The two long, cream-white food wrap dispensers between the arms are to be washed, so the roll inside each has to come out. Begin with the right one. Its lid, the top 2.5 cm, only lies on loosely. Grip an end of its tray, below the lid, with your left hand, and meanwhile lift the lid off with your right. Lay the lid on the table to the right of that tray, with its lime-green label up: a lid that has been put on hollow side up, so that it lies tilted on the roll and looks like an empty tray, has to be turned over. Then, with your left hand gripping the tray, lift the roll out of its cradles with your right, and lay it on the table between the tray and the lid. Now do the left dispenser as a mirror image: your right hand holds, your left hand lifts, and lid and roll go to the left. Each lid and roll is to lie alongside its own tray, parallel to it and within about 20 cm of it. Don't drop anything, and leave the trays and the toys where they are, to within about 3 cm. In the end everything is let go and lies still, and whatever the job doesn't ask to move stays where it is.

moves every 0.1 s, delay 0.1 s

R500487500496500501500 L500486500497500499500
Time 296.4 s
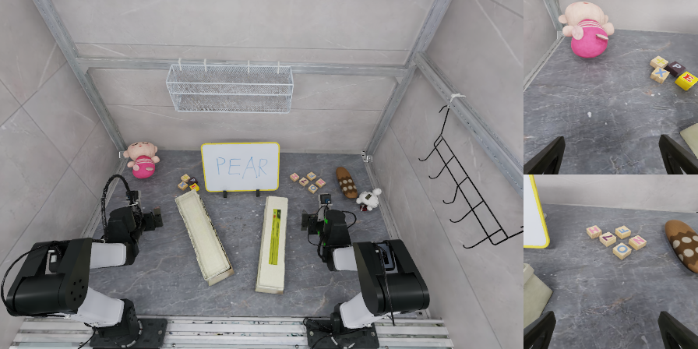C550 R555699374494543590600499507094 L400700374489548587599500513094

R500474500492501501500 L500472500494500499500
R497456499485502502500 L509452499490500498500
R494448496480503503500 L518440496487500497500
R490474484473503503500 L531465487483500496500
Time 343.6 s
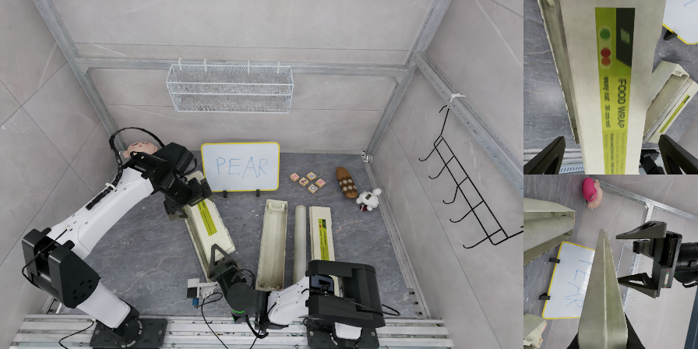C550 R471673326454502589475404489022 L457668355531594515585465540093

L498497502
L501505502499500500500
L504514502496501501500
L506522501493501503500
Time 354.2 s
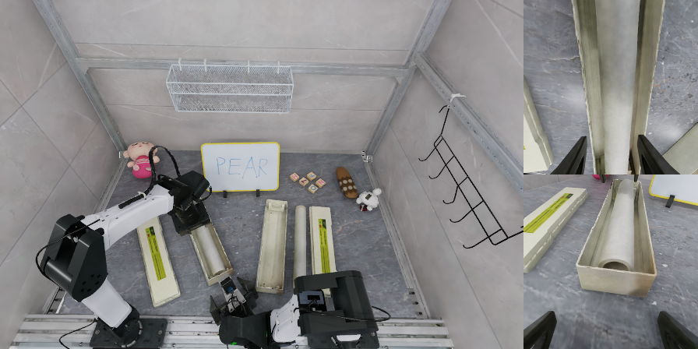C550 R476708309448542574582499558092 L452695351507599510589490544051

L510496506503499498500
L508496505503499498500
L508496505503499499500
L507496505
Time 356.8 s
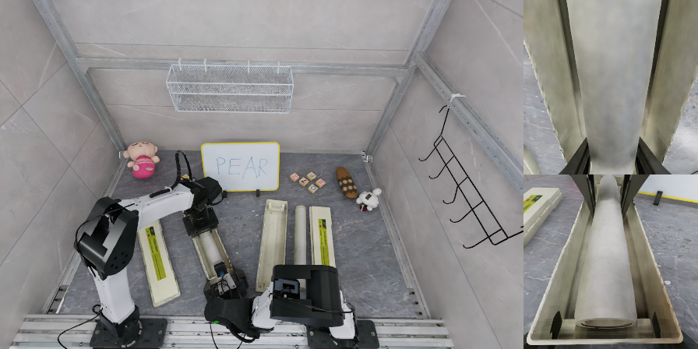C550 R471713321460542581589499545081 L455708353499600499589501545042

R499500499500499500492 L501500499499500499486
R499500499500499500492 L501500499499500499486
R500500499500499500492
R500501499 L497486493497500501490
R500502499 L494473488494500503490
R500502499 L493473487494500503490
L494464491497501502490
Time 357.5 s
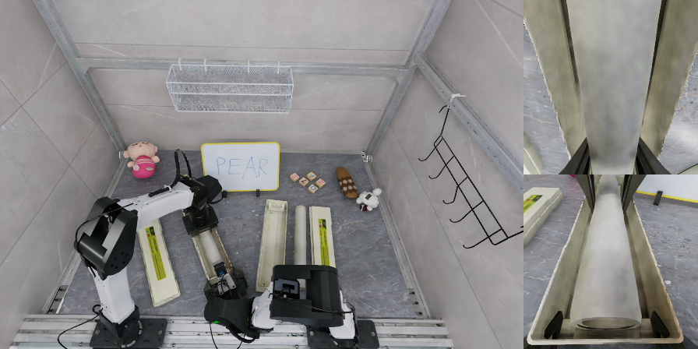C550 R471713321460542581589499545080 L455704353499600496589503545042

L494458492498502501490
L495458494
L482461493503501499490
L467469488504499499490
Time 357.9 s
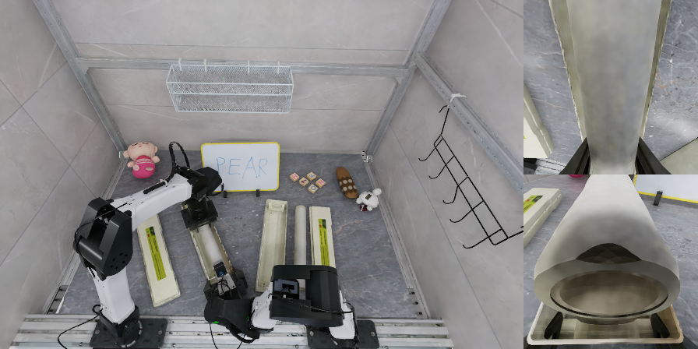C550 R471713321460542581589499545080 L456697353499600496590502544042

L454479481
L451486477
L459493478
L465507480499503502490
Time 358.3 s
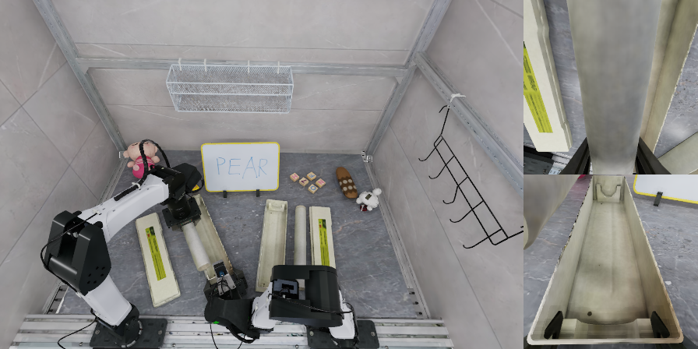C550 R471713321459541581589499545080 L441691349502600499588499547042

L469518483500503502490
L477518487501503501490
L488522495502503501490
L497523503504503500490
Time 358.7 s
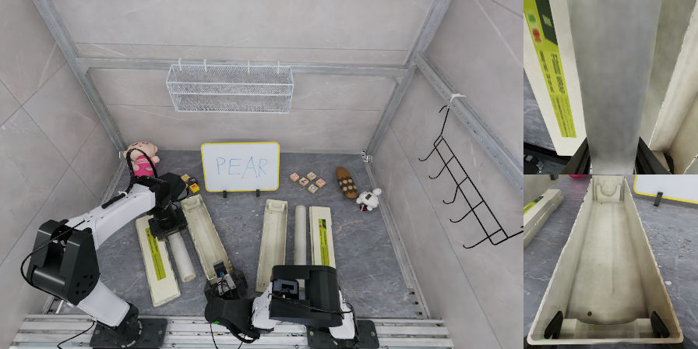C550 R471713321459541581589499545080 L433697344500600494588503547042

L499526504505502500490
L499520503504502500490
L499518504
L499516504
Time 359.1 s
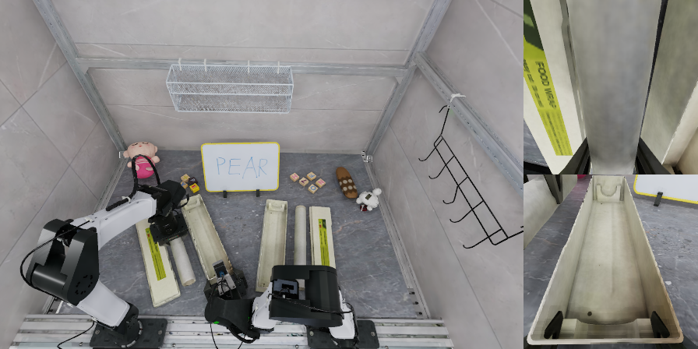C550 R471713321459541581589499545080 L433704344501600498589500545042

L498518502
L497518500
L497515500
L498513500
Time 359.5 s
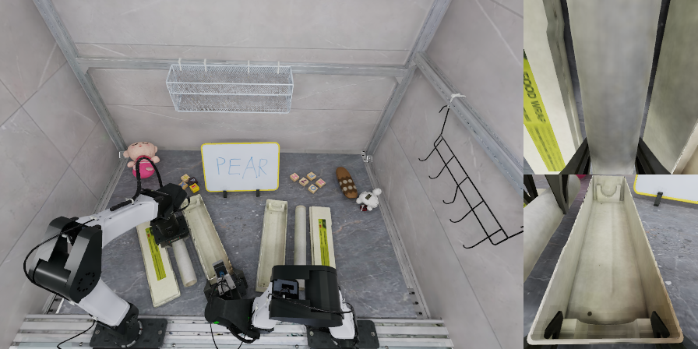C550 R471713321459541581589499545080 L433708345502600499589499545042

L498513499
L497513498
L497512497
L497509498
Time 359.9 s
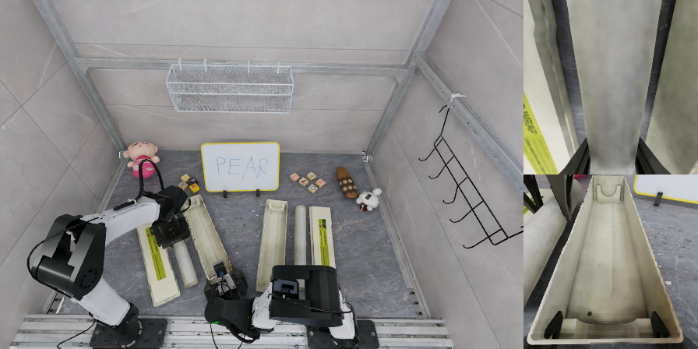C550 R471713321459541581589499545080 L434711345502600499589499545042

L497506498
L497505498
L497504497
L497504496
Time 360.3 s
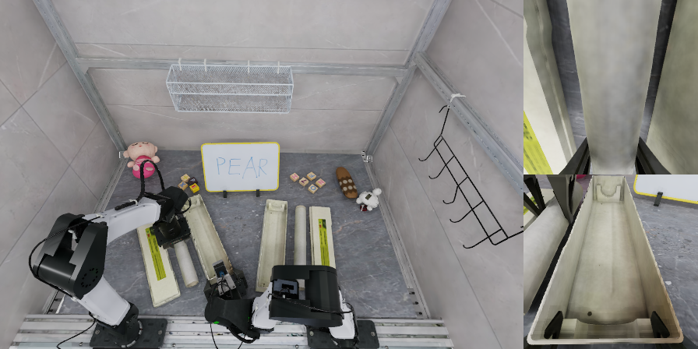C550 R471713321459541581589499545080 L434712346502600500589498545042

L496504495498500502490
L497504496
L497502497
L497501498
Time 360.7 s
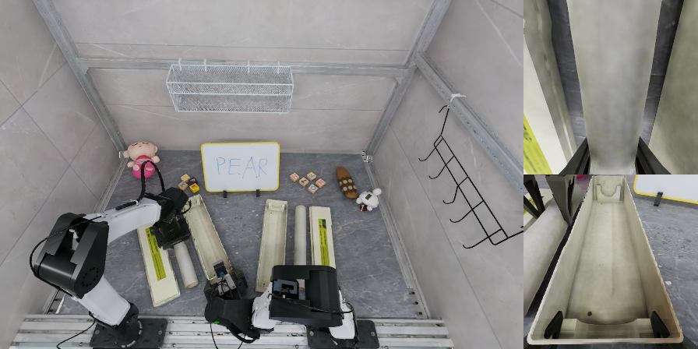C550 R471713321459541581589499545080 L433713345502600499590499545042

L498500499
L498500499
hold
hold
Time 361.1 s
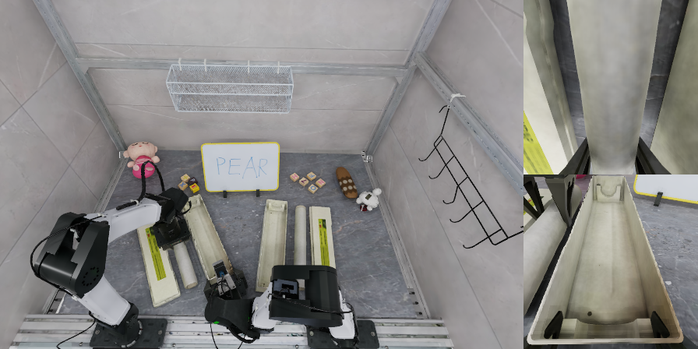C550 R471713321459541581589499545080 L433713345501600499590500545042

hold
R500501500500500500514 L500499499500500500514
R500501501500501500514 L500499499500500500512
R500499501500501500511 L500500499500500500509
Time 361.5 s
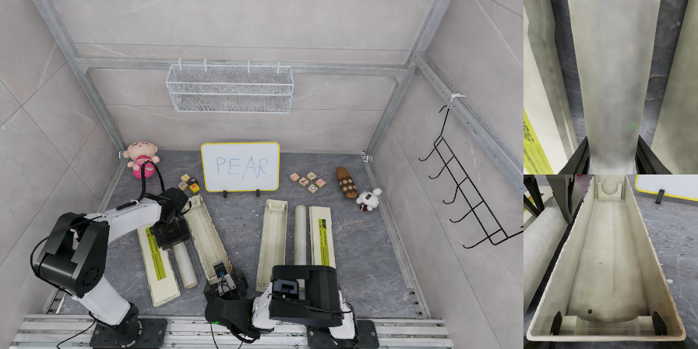C550 R472715321459544580589497546092 L433713345500600499590500545053

R495492502502501503500
R494491503502501503500
R494491503502501503500
R499489495502499502500 L498486492496500501500
R505488487502496502500 L495473485493500502500
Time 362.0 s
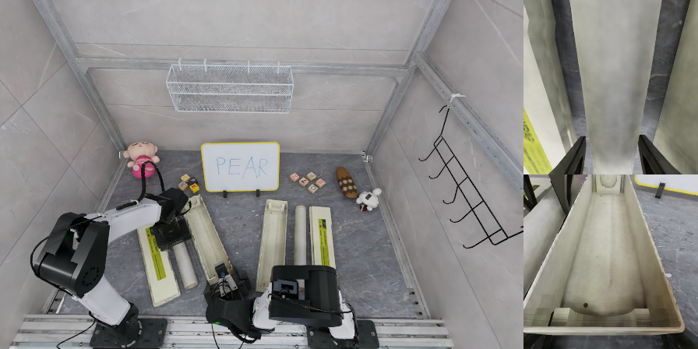C550 R472715321459544580589498546092 L433713344500600498590501545053

R506489487502496501500 L496473487494500502500
R511486485502496500500 L498463493497500501500
R511483486502496500500 L499459494
R515483484502496498500 L499455496
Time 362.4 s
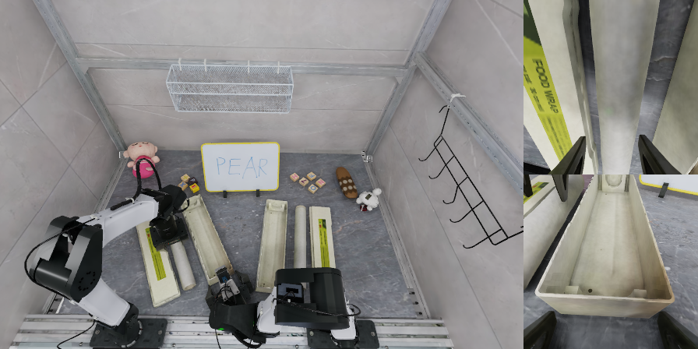C550 R474713316456545578586497551092 L431705341498600492590505544053

R513487489502498498500 L499465496
R509471491502499502500 L502458504503500499517
R507454491502500505500 L505449513506500498517
R506458493502500505500 L506456515507500498510
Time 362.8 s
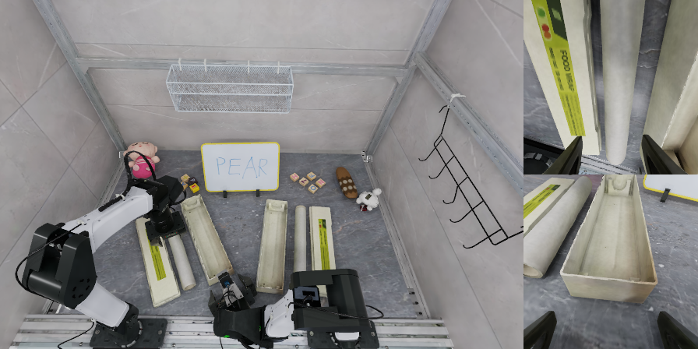C550 R476709312453545576584497554092 L432695342498600493590504544065

R506473496502501504500 L504471509505500498500
R506495501 L500490497
R506501501 L500495496
R504500501 L502495499
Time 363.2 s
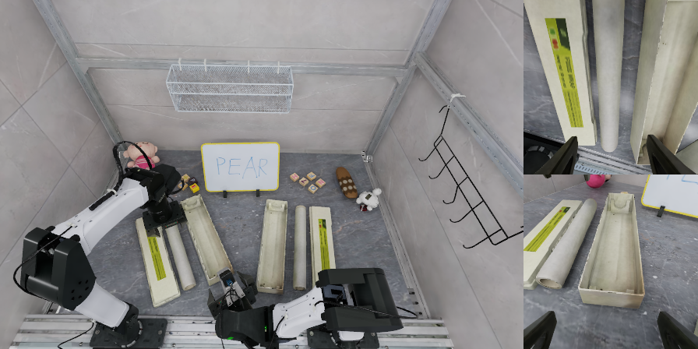C550 R476700311450542576584500555092 L432687345500600498590501545069

R504499501 L502495501
R503499500 L502495502
R502499500 L502496503
L502496503
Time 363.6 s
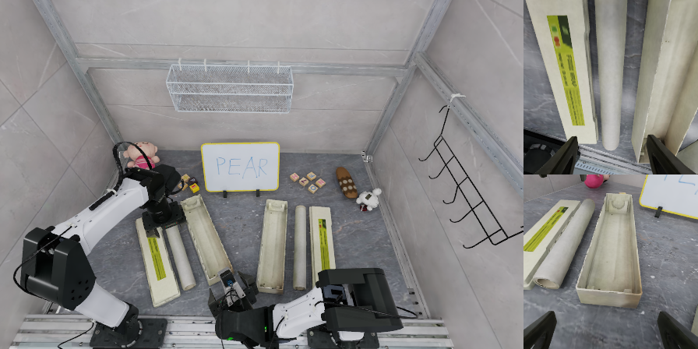C550 R477700311451541577584500554092 L432686344500600497590502544069

L501497502
L501498501
hold
hold
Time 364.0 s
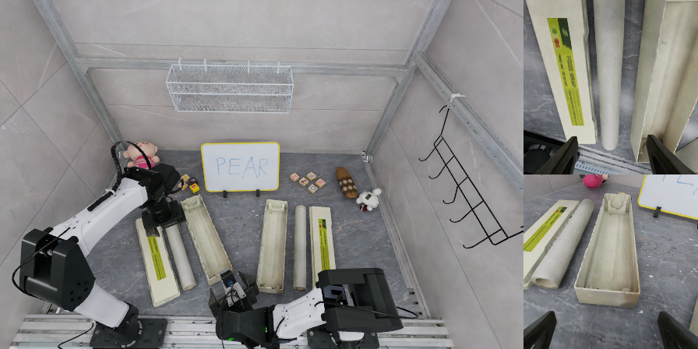C550 R477700311452541577585499553092 L432686345500600498590501545069

hold
hold
hold
hold
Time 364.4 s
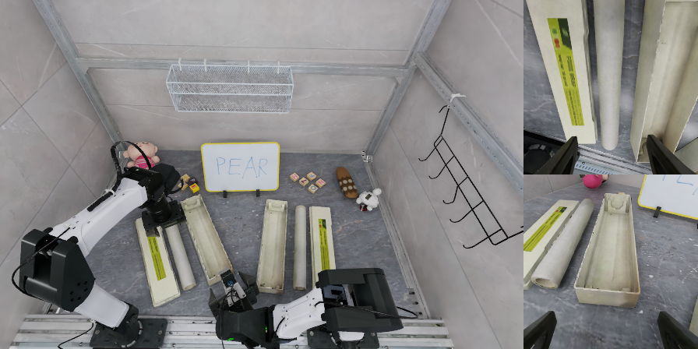C550 R477700311452541577585499553092 L432686345500600498590501545069

hold
hold
hold
hold
